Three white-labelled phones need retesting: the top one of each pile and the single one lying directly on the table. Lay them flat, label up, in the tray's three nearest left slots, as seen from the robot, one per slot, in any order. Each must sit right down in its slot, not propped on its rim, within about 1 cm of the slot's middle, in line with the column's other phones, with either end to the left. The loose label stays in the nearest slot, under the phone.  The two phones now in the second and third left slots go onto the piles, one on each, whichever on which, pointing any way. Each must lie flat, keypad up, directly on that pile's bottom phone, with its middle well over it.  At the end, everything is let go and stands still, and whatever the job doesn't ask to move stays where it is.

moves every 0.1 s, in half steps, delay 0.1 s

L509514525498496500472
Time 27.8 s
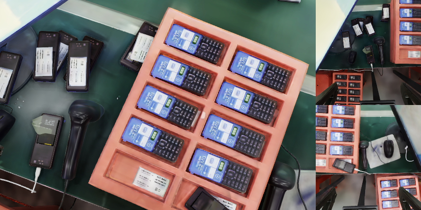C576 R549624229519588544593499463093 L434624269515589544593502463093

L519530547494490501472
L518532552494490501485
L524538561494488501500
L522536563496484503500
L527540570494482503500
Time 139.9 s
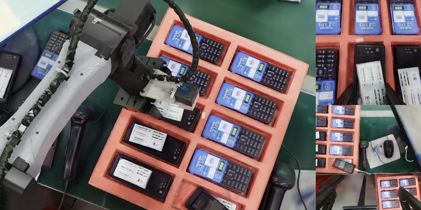C576 R549624230519588544593499463093 L499680293551582474459496409046

L503496507506498499490
L503498507
L501498508
L501498506
L501498506
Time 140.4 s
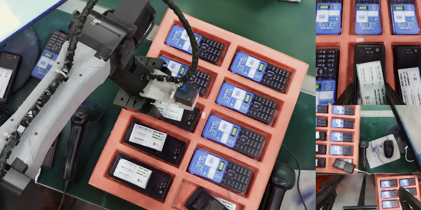C576 R549624230519588544593499463093 L499680293551582475460497409046

L501498506
L501498504
hold
L495498497
L496498499
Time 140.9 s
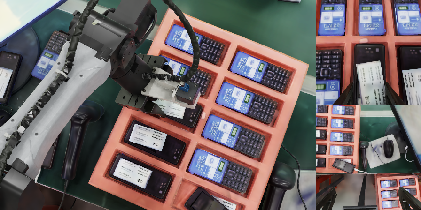C576 R549624230519588544593499463093 L500680294552582477460500408046

L496498499
L495498497
L496498499
L496498499
L498496498
L498496498
L500496498
L500496500
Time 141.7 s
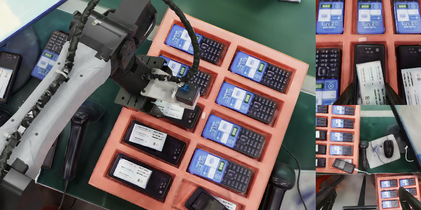C576 R549624230519588544593499463093 L500680294551583476460499408046

L500496500
L500496500
L500492502
L500490502
L502490502
L503490504
L503492504
L503494504
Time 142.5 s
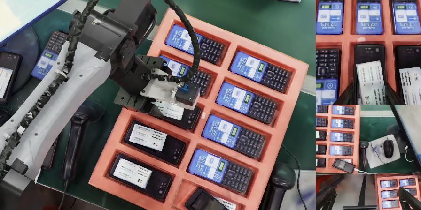C576 R549624230519588544593499463093 L499680293551583476460498408046

L503494504
L503494504
L503494504
L502496502
hold
hold
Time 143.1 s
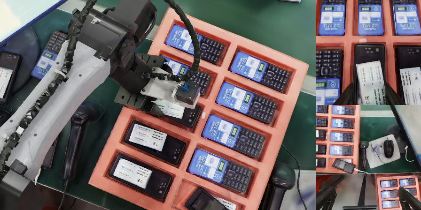C576 R549624230519588544593499463093 L500679294551583477460499408046

hold
L500500500500500500514
L500500500500500500505
hold
hold
hold
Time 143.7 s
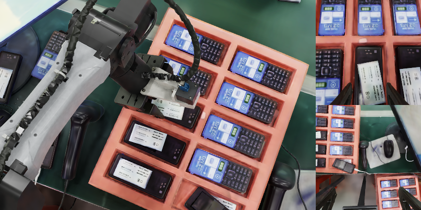C576 R549624230519588544593499463093 L500679294551583477460499408051

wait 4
L499472496
L499444494
L493412483502500502500
L484398466505500505500
L470422436503500507500
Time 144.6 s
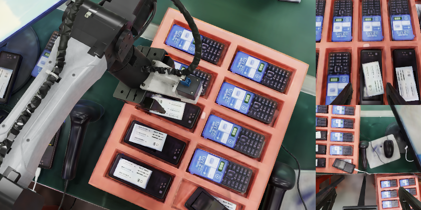C576 R549624230519588544593499463093 L500667294553582480460503408051

L463448423504500509500
L464480429502498512500
L473504452506498511500
L480524469506498509500
L481530475506498509500
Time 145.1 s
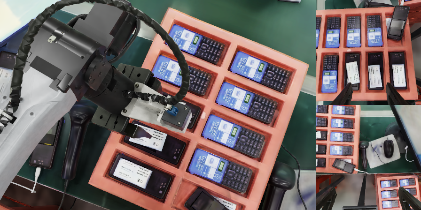C576 R549624230519588544593499463093 L494656280551584481459504409051

L484526481508498509500
L492518491507498507500
L495516495507498505500
L493518495505498505500
L490522490503498507500
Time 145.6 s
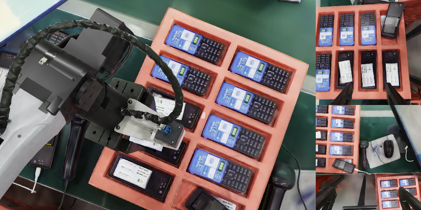C576 R549624230519588544593499463093 L491657276550585483460505409051

L490520490503498507500
L492518489505500507500
L492518489505500507500
L493518495503498506500
L496520499503498506500
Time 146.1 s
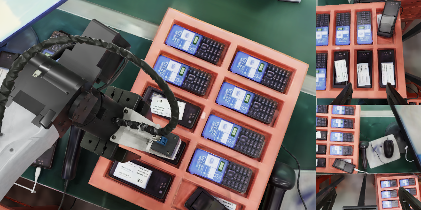C576 R549624230519588544593499463093 L490657272549585484460506409051

L497520505501498506500
L497522505501498506500
L497520505501498506500
L497520505501498506500
L496518503501500506500
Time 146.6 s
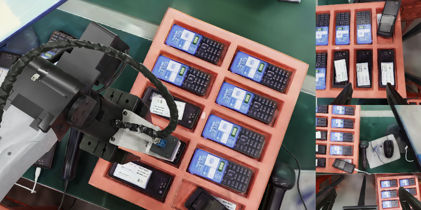C576 R549624230519588544593499463093 L490658272549586485460507409051

L498514502
L500510500
L500508500
L500506500
L500504500
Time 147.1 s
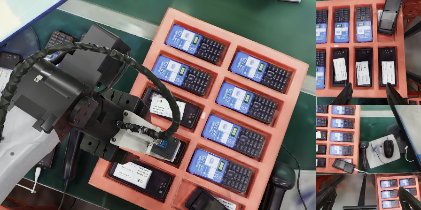C576 R549624230519588544593499463093 L489659273548587486460507409051

L502504500
L502504500
L502504500
hold
hold
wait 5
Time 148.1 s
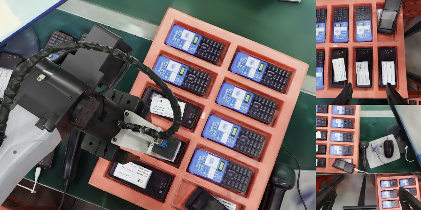C576 R549624230519588544593499463093 L489660273547587485460506409051

hold
hold
hold
hold
hold
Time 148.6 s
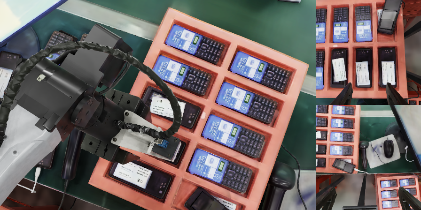C576 R549624230519588544593499463093 L489660273547587485460506409051

hold
hold
hold
hold
hold
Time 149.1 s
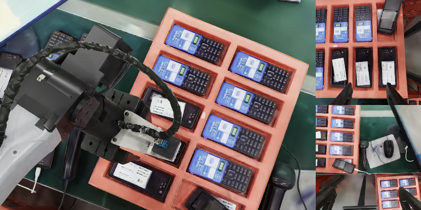C576 R549624230519588544593499463093 L489660273547587485460506409051

done
